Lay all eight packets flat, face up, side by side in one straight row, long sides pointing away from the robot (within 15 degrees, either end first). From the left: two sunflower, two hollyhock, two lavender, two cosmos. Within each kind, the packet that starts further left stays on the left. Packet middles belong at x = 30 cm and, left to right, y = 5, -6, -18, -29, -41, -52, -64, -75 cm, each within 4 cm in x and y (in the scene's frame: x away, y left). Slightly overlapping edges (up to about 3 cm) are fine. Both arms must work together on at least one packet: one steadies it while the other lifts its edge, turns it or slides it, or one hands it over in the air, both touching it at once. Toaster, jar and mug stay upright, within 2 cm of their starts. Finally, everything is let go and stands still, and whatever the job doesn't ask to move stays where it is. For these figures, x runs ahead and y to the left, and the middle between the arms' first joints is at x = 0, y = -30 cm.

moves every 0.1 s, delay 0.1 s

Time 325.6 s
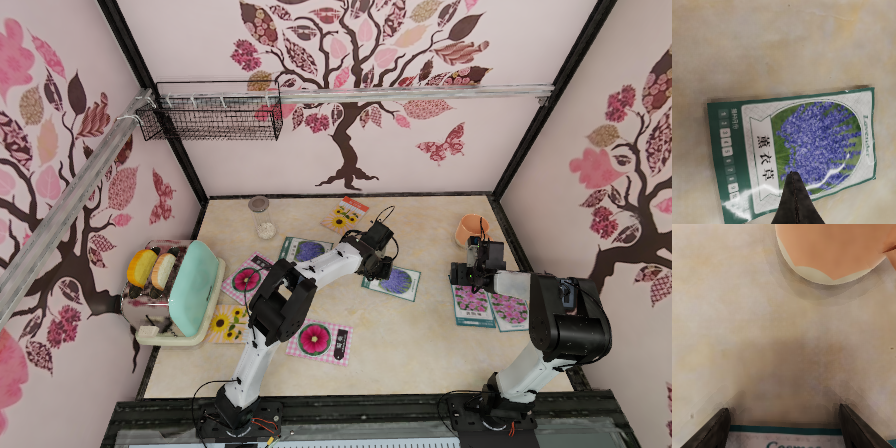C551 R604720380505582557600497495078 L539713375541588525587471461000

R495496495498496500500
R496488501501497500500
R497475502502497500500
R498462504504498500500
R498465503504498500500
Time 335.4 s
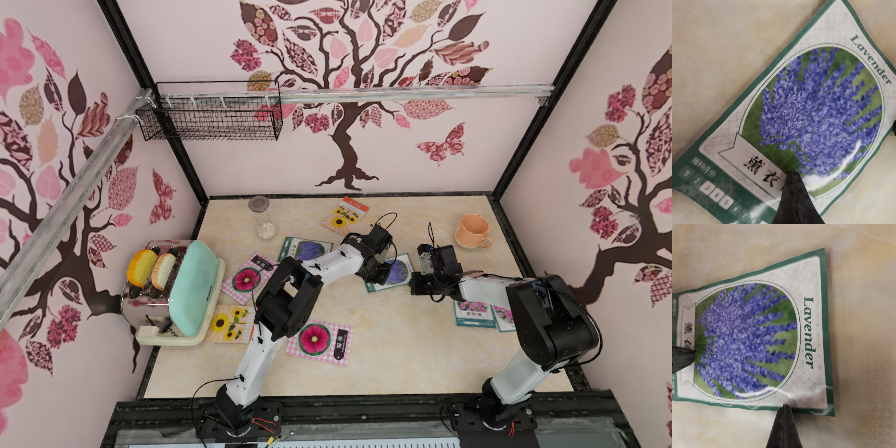C551 R559720371466583543594529518000 L538721375537590521582479446000

R507512513496500497500 L496508495497500502500
R506512513496499497500 L496508495497500502500
R505512513496499497500 L496508495497500502500
R503512512496499497500 L496508495497500502500
R502512512497499497500 L495508495497500503500
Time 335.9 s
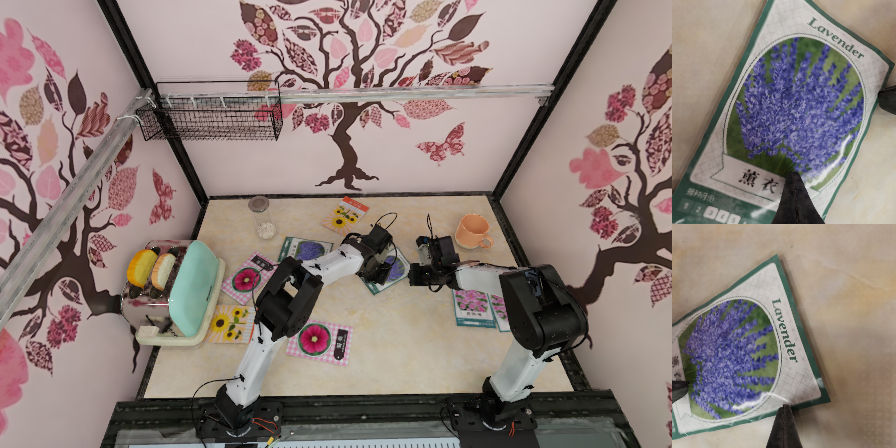C551 R559720378467584543594528518000 L538721375537590522582479446000

R501512512497499498500 L495508495497500503500
R500513513497499498500 L495508495497500503500
R499513513497500498500 L495507494497500503500
R499513510496499498500 L495508494497500503500
R500513507496500497500 L495507494497500503500
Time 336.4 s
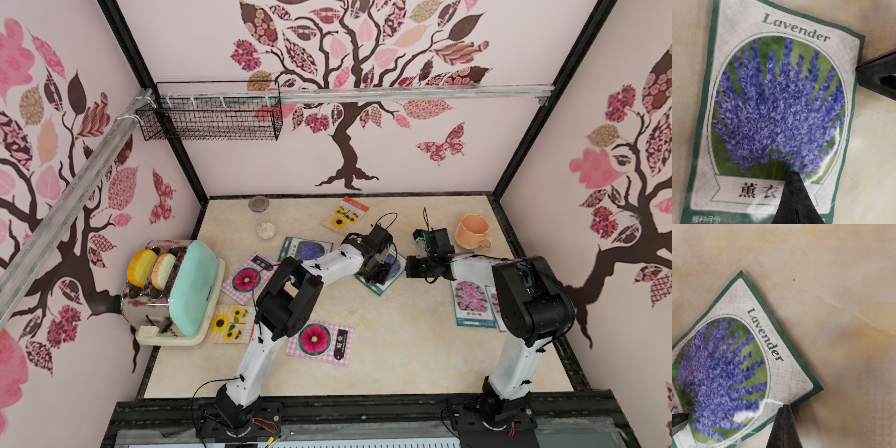C551 R557720384466584543594528518000 L538721375537590522581479446000

R502513504496500497500 L495507495497500503500
R503513501497500498500 L494508495497500503500
R504509497498500498500 L495506495497500502500
R505505495 L496504496
R506498494501500499500 L497496497499499501500
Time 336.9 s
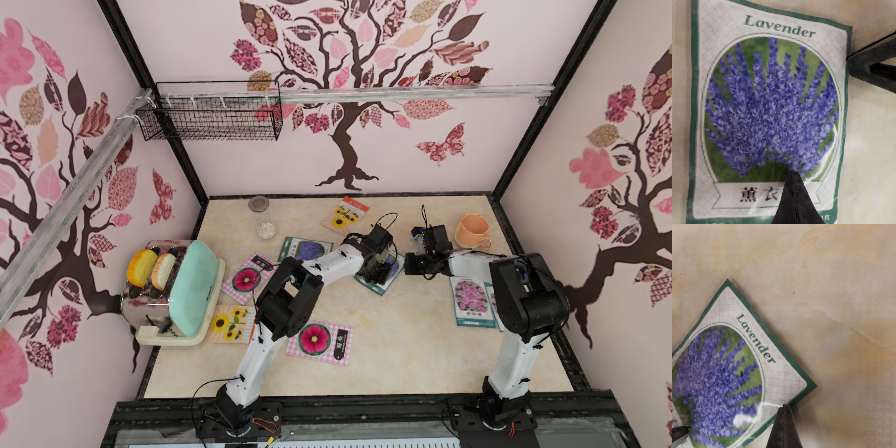C551 R557720386467584543594528518000 L538721375537590522581479446000

R507490493503501500500 L498488498500499499500
R507477493503501500500 L498474498
R505463497504500501500 L498460499501500499500
R503466502504500501500 L498461499
R502475504504500501500 L501463502503500497500
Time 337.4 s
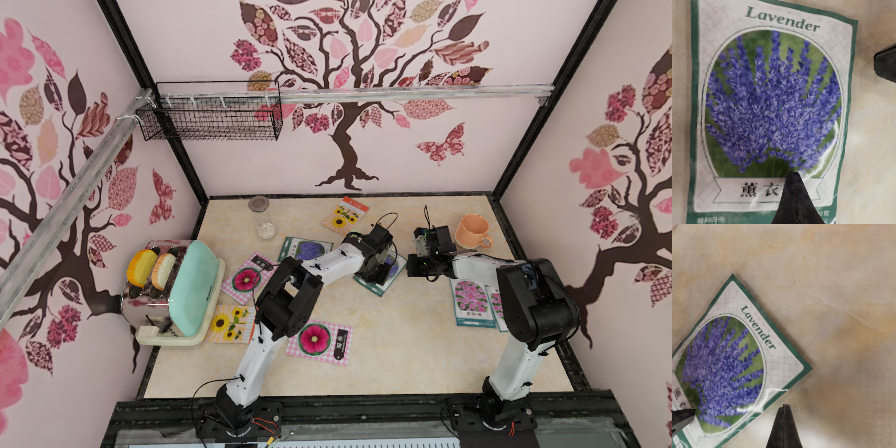C551 R558714383467584544594528518000 L536721373534593517582480447000

R501486505 L505463507506499494500
R502491504 L507462509507499493500
R502491505 L508462509507500493500
R502490506 L508462509507500493500
R501490506503500500500 L507463509507500493500
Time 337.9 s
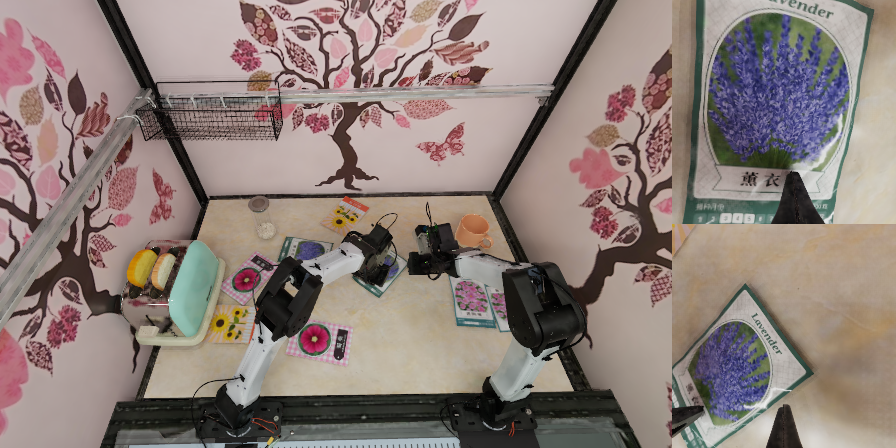C551 R558713382467584543594528518000 L535721372533593516583480447000

R501490506503500500500 L508464509507500493500
R501492505 L508470509506500494500
R501495503 L507481507504500496500
L504495505
L501504501
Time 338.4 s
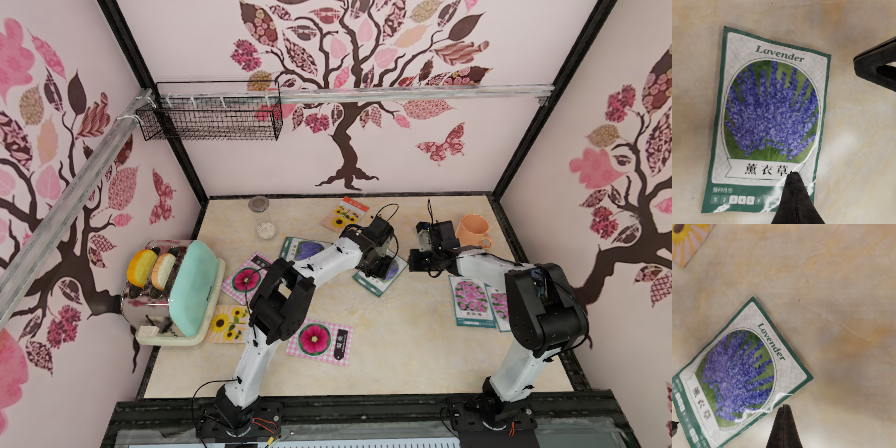C551 R558711384467583546594528518000 L538711375538590522581479446000

L500506500
L500505500
L500506500
L500505500
L500505500
L499505500
L499505500
L499505499
L499505499
R495490505500499498517 L487498506501495503514
R490479510500499496517 L475492512503490505510
R488474513501499494513 L470487514503488506507
